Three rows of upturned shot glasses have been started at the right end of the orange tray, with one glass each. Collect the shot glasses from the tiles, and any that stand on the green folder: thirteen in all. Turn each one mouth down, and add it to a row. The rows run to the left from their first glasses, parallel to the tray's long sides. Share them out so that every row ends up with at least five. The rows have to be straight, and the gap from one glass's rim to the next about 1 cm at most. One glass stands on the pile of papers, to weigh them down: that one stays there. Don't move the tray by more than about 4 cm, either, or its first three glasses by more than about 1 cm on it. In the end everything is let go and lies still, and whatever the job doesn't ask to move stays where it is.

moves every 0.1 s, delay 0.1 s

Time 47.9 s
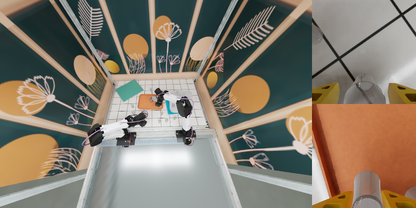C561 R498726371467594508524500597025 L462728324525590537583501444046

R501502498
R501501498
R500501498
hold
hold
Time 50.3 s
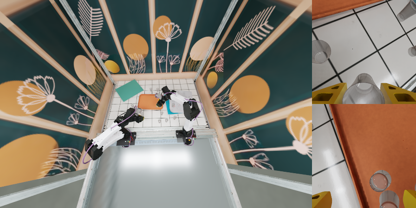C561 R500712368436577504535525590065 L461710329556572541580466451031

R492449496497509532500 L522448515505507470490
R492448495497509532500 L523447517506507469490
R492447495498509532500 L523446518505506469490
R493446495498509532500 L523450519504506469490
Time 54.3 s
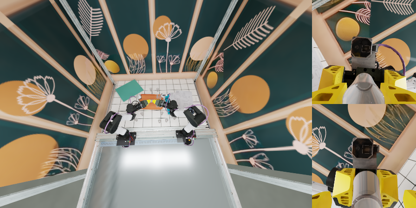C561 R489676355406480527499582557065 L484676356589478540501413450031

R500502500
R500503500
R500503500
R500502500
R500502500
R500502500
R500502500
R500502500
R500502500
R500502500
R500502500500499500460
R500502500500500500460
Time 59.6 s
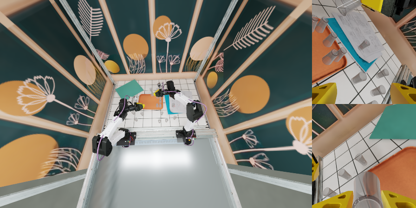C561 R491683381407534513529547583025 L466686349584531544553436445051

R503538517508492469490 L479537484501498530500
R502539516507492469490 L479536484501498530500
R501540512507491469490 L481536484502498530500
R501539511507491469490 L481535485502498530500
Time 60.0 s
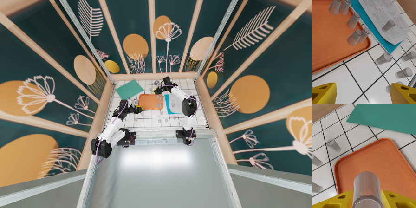C561 R490689392418555515535528590025 L461694346572551546569452446051

R502539511507491469490 L481535488503498530500
R503538511506492470490 L481536490502497529500
R506532504503493476490 L483530493501497523500
R507532500502494478490 L484529495501497521500
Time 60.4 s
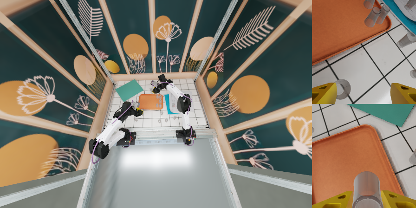C561 R487696399433572517533508594025 L458701343558566548578472444051

R508530497501495480490 L485529496501497519500
R505527500502495481490 L488530495500498518500
R503525498501495483490 L488530495499498517500
R504524496500495485490 L489528496498498516500
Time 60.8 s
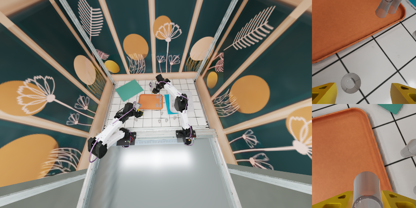C561 R488702402444581520531498595025 L457705342548572550582484444051

R506522494500496487490 L490526497498498514500
R506521494499496488490 L491525497498498513500
R505521494500497488490 L491524497499498513500
R503522494499497488490 L492523497499498513500
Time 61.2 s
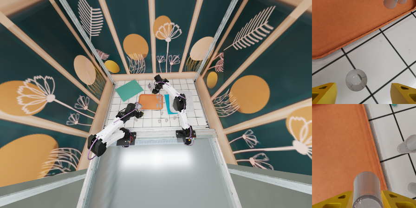C561 R488705403451585522528492596025 L457709342541576551583492445051

R503519493498497490490 L492519498499498510500
R503516493498497492490 L491516498499498508500
R504513492497498494490 L491513498499498505500
R504511492497498495490 L493513498499498505500
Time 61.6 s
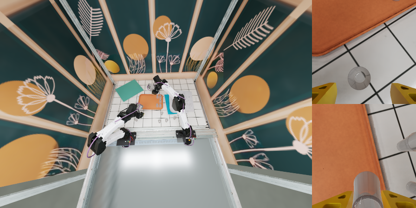C561 R488708403456587523526488596025 L456711342536578551584497445051

R503510492496498496490 L493513497499499504500
R503510491496498496490 L493512497499499504500
R503510492497498496490 L495510498499499503500
R502507494498499497490 L497504500
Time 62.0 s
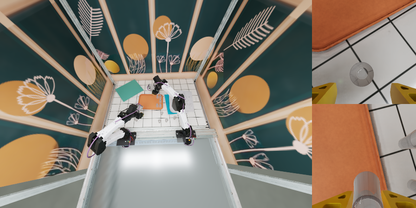C561 R489709402457588522525489596025 L455713341534580550584499446051

R501505496
R501505498
R501504499
R501504499
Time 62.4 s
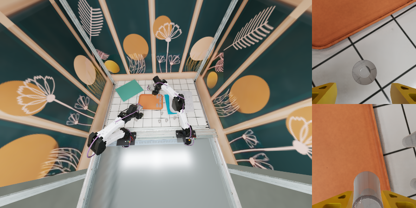C561 R489709401459589521524489596025 L454714341532580551585500447051

R501503500
R501502500
hold
hold
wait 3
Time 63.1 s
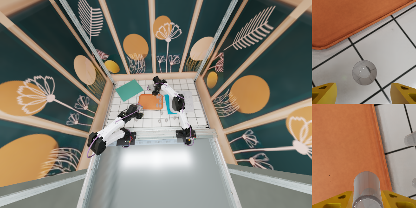C561 R489710401459589520524489597025 L454714342532580551584500447051

hold
R500513501496500499490 L503512503496500502494
R500523502493500497490 L505521506493500504494
R500526503493500496490 L505522507493500504500
R500520502494500497490 L505519507494500504500
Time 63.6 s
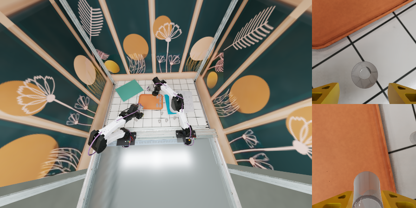C561 R489716401462591516524493597025 L455719342529583547584500446046

R502509500496500499490 L506510507497500502500
R502502502498501500490 L506507508498500501500
R501500503 L506506507498500501500
R500499504 L505500507
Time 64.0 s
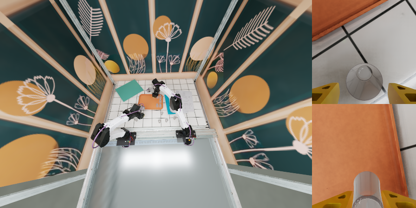C561 R489723401465593511524497597025 L455725343526588540584500446046

R501499504 L505498507500500500500
R502501504500501501490 L505498507500500500500
R503504503 L505499507499500500500
R504506504499501500490 L506499508499500500500
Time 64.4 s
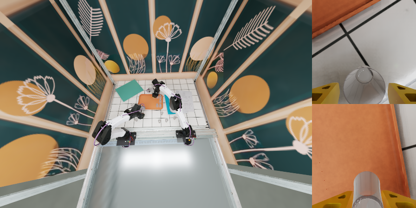C561 R489724401465593510524498597025 L456728343524589538584500446046

R504508504 L506498509
R502502506 L506495509
R502499507 L505492508
R502498507 L505491507
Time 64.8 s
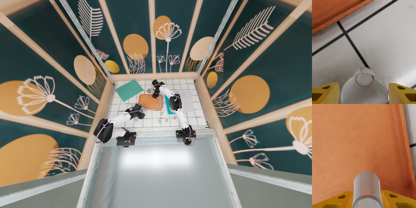C561 R490727400467594508524500597025 L456730344523590536584500446046

R502498507 L504491506
R502498507 L504492506
R502498507 L504492506
R501498507 L503493505
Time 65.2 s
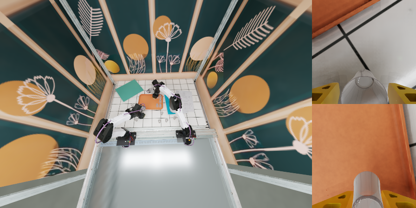C561 R490727400467594508524500597025 L456729345524590538584500446046

R500498505 L502496502
R499498503
R498498501 L499502498
R498499500 L499502498
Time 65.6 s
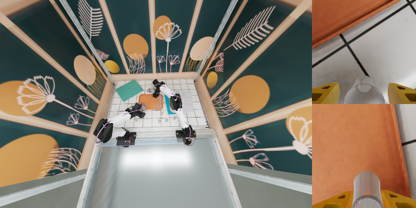C561 R491727402466594510525499597025 L457728346525589539584500446046

R498499500 L499501498
L499501498
L499501498
L499501498
L499501498
L498501498
L499501499
hold
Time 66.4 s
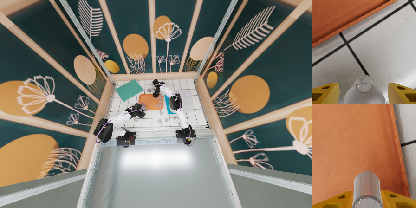C561 R490727402466593510525499597025 L457728346524589538584500446046

R499499499
R499498500
R499498500
R499498500
R499498500
hold
R500498500500500500540 L500500500499500501472
R500499500500500500540 L500500500499500501472
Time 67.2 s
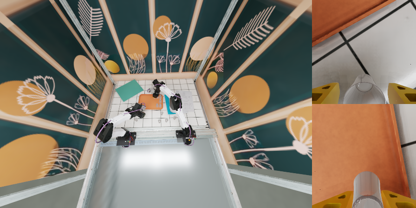C561 R490727402465593510525499597025 L457728346524589538584500446046

R500500499499500500533 L500500500499500500485
R501501498499500500508 L500499500500500500487
R501501498 L500500499500500500487
R501502498 L500500499500500500487
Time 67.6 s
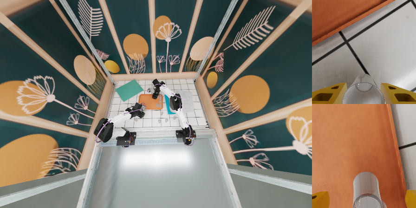C561 R490726402465593511524498597070 L457728346524590537584500446031

R501502498 L499499500
R501502498
R501488498500500500500 L500485500505500497490
R502473498502500501500 L500471500509500495490
R501462497500503509500 L501462501508500487490
R500454495497506516500 L501461501505500481490
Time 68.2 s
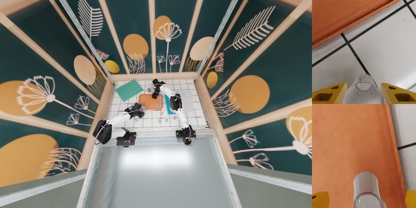C561 R490725402464593510524498597070 L457724346526587541584500446031

R503446491494508522500 L503466501501501477490
R504437490495511527500 L507468500499503475490
R501433489496511530500 L513466499499505473490
R497434488498511531500 L516463499500506472490
